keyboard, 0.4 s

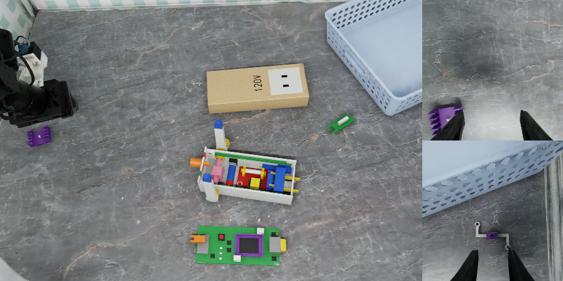R 480 665 400, -2 80 59, 100 0 4, 34. L -369 652 434, 5 92 38, 98 -11 14, 64. Camera 713, -8 88 47, 100 9 0

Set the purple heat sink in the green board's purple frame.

L> a24 f7 s14 k2 q3 j2
